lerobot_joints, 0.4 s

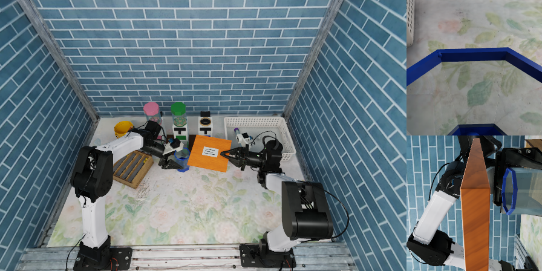R joints -3 88 35 53 -79 89, 320 -149 217, 22 98 0, 1 0 -100, 6. L joints -19 121 90 -46 61 74, 357 27 113, -19 -86 -47, -98 20 3, 65. Camera -120 -62 867, 64 -1 -77, -1 -100 0
{"right_j1.pos": -2.5, "right_j2.pos": 88.4, "right_j3.pos": 35.3, "right_j4.pos": 52.7, "right_j5.pos": -79.5, "right_j6.pos": 88.6, "right_grip.pos": 6, "left_j1.pos": -19.0, "left_j2.pos": 120.9, "left_j3.pos": 89.6, "left_j4.pos": -46.4, "left_j5.pos": 61.2, "left_j6.pos": 74.4, "left_grip.pos": 71}

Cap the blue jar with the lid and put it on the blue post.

{"right_j1.pos": -1.9, "right_j2.pos": 89.5, "right_j3.pos": 36.9, "right_j4.pos": 50.5, "right_j5.pos": -80.4, "right_j6.pos": 87.7, "right_grip.pos": 0, "left_j1.pos": -18.4, "left_j2.pos": 118.8, "left_j3.pos": 90.5, "left_j4.pos": -48.1, "left_j5.pos": 64.5, "left_j6.pos": 75.6, "left_grip.pos": 45}
